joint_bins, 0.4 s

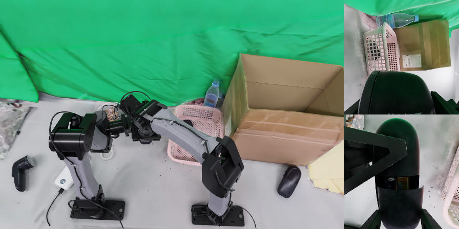R joints 51 102 92 -65 6 43, 256 64 161, 24 13 -96, 13 -99 -10, 53. L joints 2 113 31 80 75 -81, 338 84 125, 29 -96 -2, -10 -6 99, 76. Camera -109 -40 877, 55 0 -84, 4 -100 2

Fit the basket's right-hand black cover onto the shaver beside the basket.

125 133 134 127 127 125 134 128 128 128 129 130 129 99
